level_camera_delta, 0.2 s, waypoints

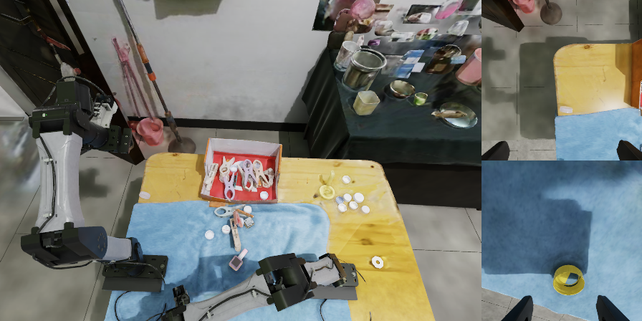R -112 879 2, 0 100 -1, 93 1 38, 56. L -349 611 461, 3 89 45, 100 -1 -6, 92. Camera 923, 2 83 55, 100 -3 0

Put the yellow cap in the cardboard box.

R502510500502499498501 L500500500
